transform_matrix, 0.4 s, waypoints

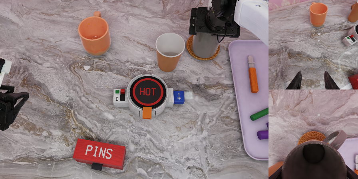R 495 -198 107, 43 -7 -90, -11 -99 2, 82. L 262 290 167, 69 -32 -65, -42 -91 0, 40. Camera -5 1 723, 45 2 -89, 1 -100 -2
right matrix: 0.895 -0.114 0.431 0.495 -0.093 -0.993 -0.071 -0.198 0.436 0.024 -0.900 0.107; gripper: 0.082
left matrix: 0.588 -0.425 0.688 0.262 -0.280 -0.905 -0.320 0.290 0.759 -0.004 -0.651 0.167; gripper: 0.040

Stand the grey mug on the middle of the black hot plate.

right matrix: 0.877 0.015 0.480 0.430 0.022 -1.000 -0.009 -0.194 0.480 0.018 -0.877 0.169; gripper: 0.040
left matrix: 0.589 -0.424 0.688 0.262 -0.280 -0.906 -0.318 0.290 0.758 -0.005 -0.652 0.167
